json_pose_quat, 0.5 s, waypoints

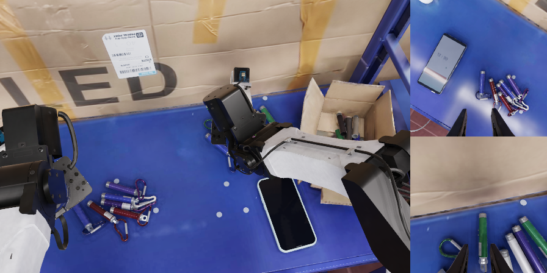R 466 -79 43, 72 -11 -69, -21 -98 -6, 27. L 312 259 156, 35 21 -91, 50 -87 -1, 31. Camera 56 65 748, 47 -9 -88, -20 -98 0
{"right": {"position": [0.466, -0.079, 0.043], "rotation": [0.016, 0.913, -0.107, 0.395], "gripper": 0.027}, "left": {"position": [0.312, 0.259, 0.156], "rotation": [0.057, -0.945, -0.253, -0.199], "gripper": 0.031}}

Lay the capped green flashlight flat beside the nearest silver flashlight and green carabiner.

{"right": {"position": [0.470, -0.080, 0.052], "rotation": [0.017, 0.906, -0.111, 0.408]}, "left": {"gripper": 0.032}}
